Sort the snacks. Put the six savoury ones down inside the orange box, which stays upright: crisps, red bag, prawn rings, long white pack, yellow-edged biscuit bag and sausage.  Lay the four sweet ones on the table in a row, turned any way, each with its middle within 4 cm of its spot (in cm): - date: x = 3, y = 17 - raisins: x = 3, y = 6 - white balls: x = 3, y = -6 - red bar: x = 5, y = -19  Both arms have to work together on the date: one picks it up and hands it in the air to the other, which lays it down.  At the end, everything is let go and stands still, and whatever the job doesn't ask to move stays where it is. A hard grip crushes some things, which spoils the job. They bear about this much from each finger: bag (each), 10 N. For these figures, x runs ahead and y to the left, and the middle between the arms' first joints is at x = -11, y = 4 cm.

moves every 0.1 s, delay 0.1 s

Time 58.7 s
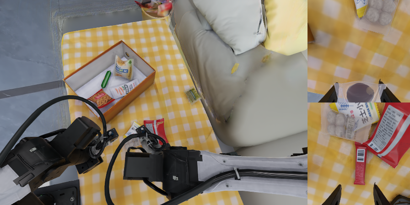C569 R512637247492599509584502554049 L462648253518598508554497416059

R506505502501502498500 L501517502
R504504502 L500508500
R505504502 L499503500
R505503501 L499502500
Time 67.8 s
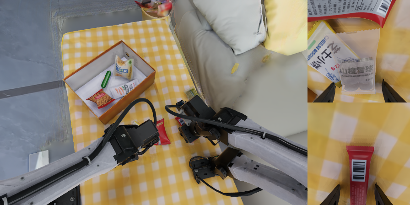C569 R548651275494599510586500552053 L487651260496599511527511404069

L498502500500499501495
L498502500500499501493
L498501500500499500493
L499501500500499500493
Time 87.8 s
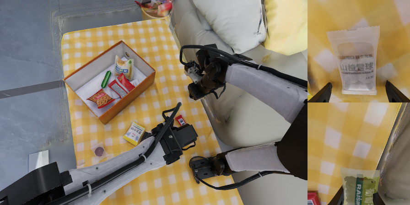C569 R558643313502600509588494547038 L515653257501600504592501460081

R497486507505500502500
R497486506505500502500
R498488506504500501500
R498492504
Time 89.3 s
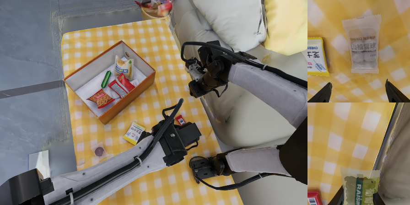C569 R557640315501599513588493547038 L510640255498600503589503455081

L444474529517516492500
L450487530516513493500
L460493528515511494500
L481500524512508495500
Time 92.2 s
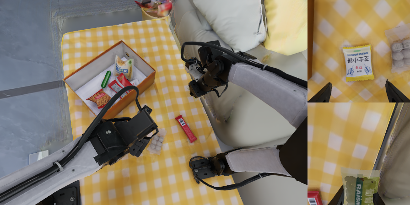C569 R557640315501599513588493547037 L494639269516596524583500445081

L499540504497494503500
L495544501496497505500
L493542500496497505500
L492533497496498505500
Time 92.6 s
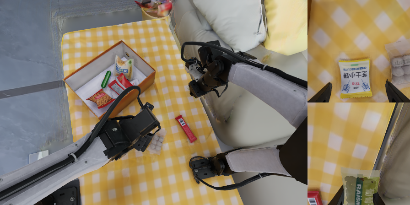C569 R557640315501599513588493547037 L497646272517595526585498448081

L490526495496498505500
L490522493496499505495
L490521494496499505495
L491521493496499505495
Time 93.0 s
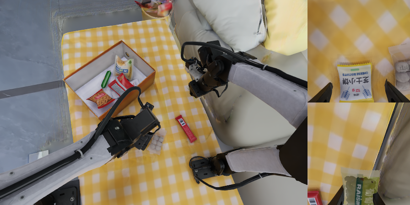C569 R557640315501599513588493547037 L497647273517595525586498448076

L491521493496499505495
L492518494497499504495
L495510497498499502495
L499503499500499500495
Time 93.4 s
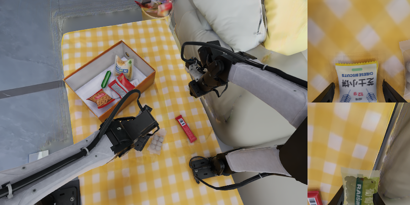C569 R557640315501599513588493547037 L495652271513597522586500449069

L500501500500499500495
L499501499500499500495
L499500500500500500495
L499500500500500500495
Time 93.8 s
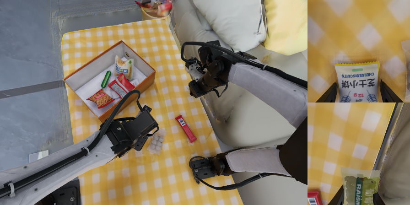C569 R557640315501599513588493547037 L495652271513597522586500449063

L500500499500500500495
L500500500500500500495
L500500500500500500509
L500490500
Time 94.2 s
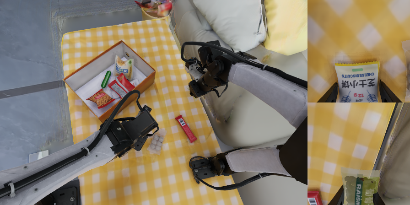C569 R557640315501599513588493547037 L495652271513597522586500449061

L500480500
L501470500
L505461504502500498500
L510462508504500495500
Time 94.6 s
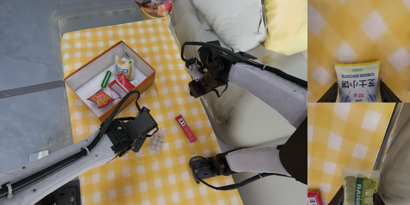C569 R557640315501599513588493547037 L492650269507598518586503449062

L512468509505500493500
L509477507504500495500
L507481505503500496500
L508481506504500496500
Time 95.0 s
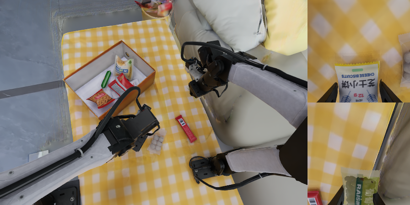C569 R557640315501599513588493547037 L493647269509598519586502449062

L508481506504500495500
L507483505503500496500
L504488503502500497500
L502495501
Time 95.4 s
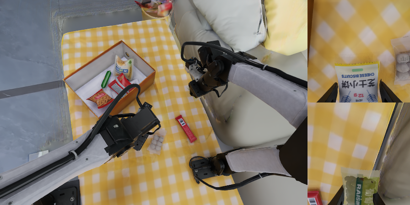C569 R557640315501599513588493547037 L495643271513597522586500450062

hold
hold
hold
L502481503501501499500
L505462506502502498500
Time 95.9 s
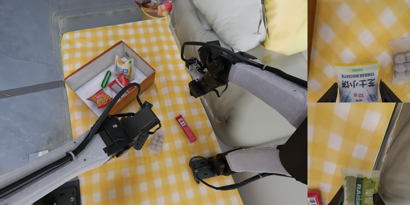C569 R557640315501599513588493547037 L494642271512597522586501450062

L503439516504505496500
L498427524504508496500
R500500500500501500500 L486438536504512496500
R500501499500502500500 L480453544504515496500
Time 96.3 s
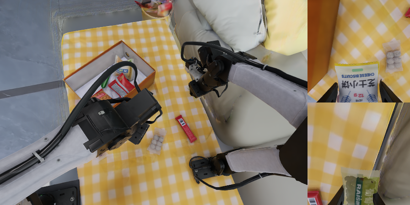C569 R557640315501599513588493547037 L493620278515596525585500448062

R484501486500504500500 L471476552502518498500
R469501473500506500500 L469490558502521498500
R451501457501505500500 L470513560501521498500
R445503448500507500500 L472533557499521499500
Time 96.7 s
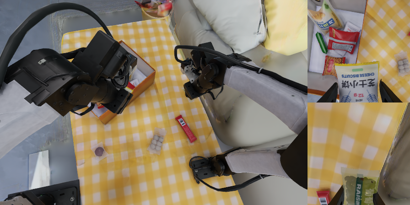C569 R547639309499599515588494547037 L478610299520593530581501441062

R443504445500508499500 L482551545498518499500
R444505446500509499500 L490560534497515498500
R445505447500509499500 L499571515496512498500
R444504449501509499500 L503584501494509499500
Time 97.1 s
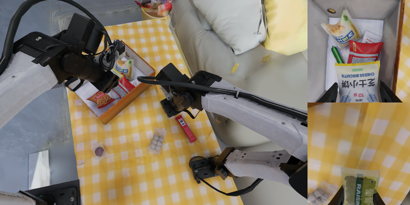C569 R524638289498599514587495549037 L472623315525591533575503434062

R441504453501509499500 L505575494494507499500
R438504454502509499500 L505561494494505499500
R440507454502508499500 L505539494495505499500
R441511454502506498500 L504527493495504499500
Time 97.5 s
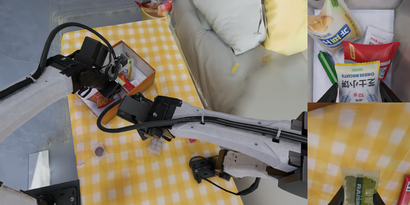C569 R502639271498599513587495549037 L473638316527591532573503432062

R456518463502505497500 L503522492495504500500
R469525473502504497500 L503522492495504500500
R486529488502503497500 L503522492495504500500
R493531497503502498500 L502522492495503500500
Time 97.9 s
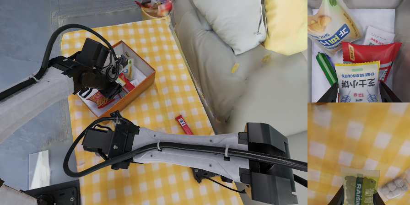C569 R490644259501599512588494548037 L473639316527591531572502431062

R497522502503501499500 L502519492495503500500
R504516502502501497500 L502511495497502499500
R509514501502500495500 L502505498
R509514501502500495500 L501504498
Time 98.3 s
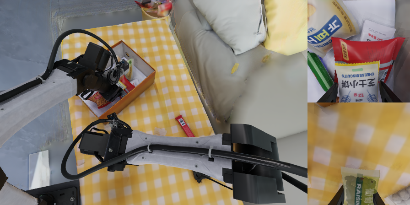C569 R487647260498599513588496546037 L473643315528592528571500429062

R509513501502500495526 L500503498499500500515
R509513501502500495526 L499503499499500500515
R508511500502500496514 L499501500500500500508
R505508500 L499498501
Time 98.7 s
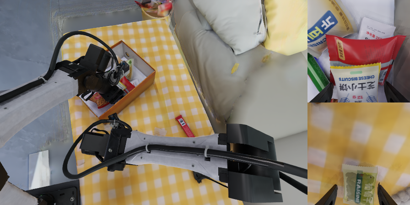C569 R489649260501599514588492546063 L473644314528592526570499429076

R501503500 L499497502
L499497502
L500497502
L500497502
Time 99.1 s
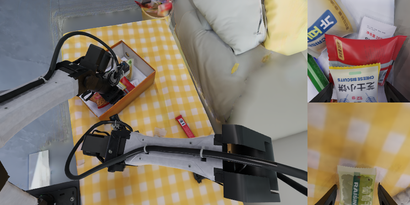C569 R489650260502599515588491546063 L473644314528592526570499429076

L500497502
L500497501
L500497501
L500497501
L500497501
L500497501
L500497501
L500497501
L500497501
L500497501
L500497501
R500488499 L498481499
R500477499 L496464497
R500459499 L492440495
R496444499500500505500 L491420497505500498500
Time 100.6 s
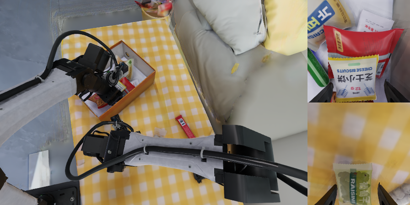C569 R492647260508599514588486546063 L471639311526594522571497430076

R503437500501500507500 L491421497506500498500
R511436500501500509500 L492431496506501498500
R516446501501500508500 L496460497504501499500
R516455502500500507500 L499481499
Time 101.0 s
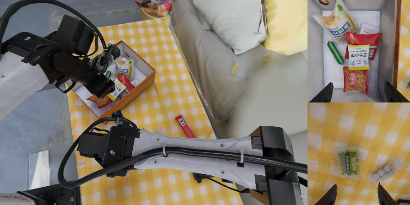C569 R497631259506599515588488546063 L468616310527592527572499430076

R510470503500500505500 L501494499
R503480502500499504500 L501496499
R499486502500499504500 L501496499
R499487503500499504500 L501495500
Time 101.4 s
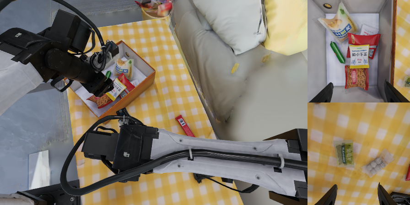C569 R499627258505599515588489546063 L468616309527592527571499430076

R499487503500500504500 L501496500
R499487503500500504500 L501498500
R499488503500500504500
R499491502
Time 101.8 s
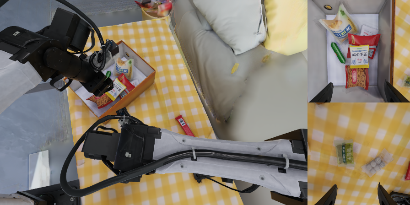C569 R499625259502599515588491547063 L468615310528592527571500430076

R500496501
hold
hold
hold
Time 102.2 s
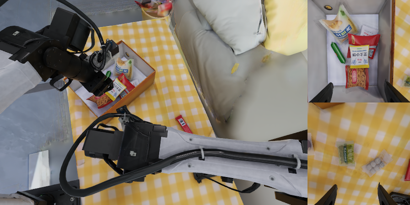C569 R499624259501599515588492547063 L468615310528592527571500430076

hold
hold
hold
hold
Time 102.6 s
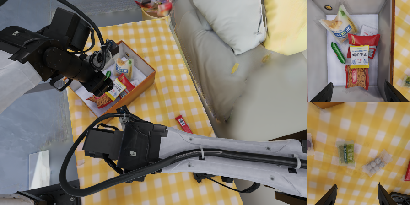C569 R499624259501599515588492547063 L468615310528592527571500430076

hold
hold
hold
hold
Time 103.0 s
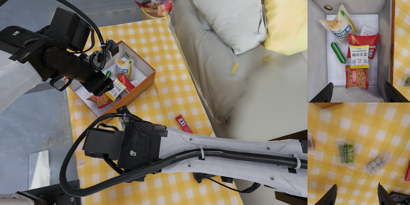C569 R499624259501599515588492547063 L468615310528592527571500430076

hold
hold
hold
hold
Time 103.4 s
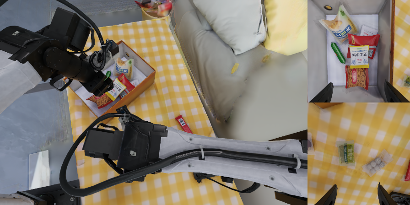C569 R499624259501599515588492547063 L468615310528592527571500430076

done
